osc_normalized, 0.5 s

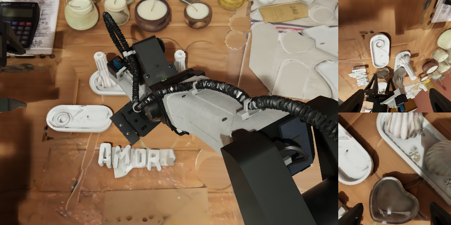R 349 1 34, 33 34 -88, 71 -70 -1, 93. L 338 196 179, 34 -26 -90, 94 9 32, 91. Camera 43 -66 625, 46 1 -89, 1 -100 0

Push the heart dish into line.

[0.004, 0.002, -0.022, 0.000, 0.000, 0.000, -0.99, 0.000, 0.000, 0.000, 0.000, 0.000, 0.000, -0.96]
